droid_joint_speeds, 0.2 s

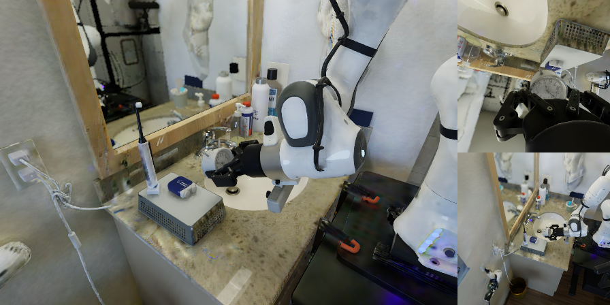R joints 45 7 -13 -155 -143 132 155, 474 192 165, 90 3 -43, -13 97 -20, 80. Camera 116 584 516, 54 -67 -51, -78 -63 -1

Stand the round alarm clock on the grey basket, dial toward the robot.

[0.08, 0.40, 0.15, 0.08, -0.22, -0.60, 0.34, 0.54]
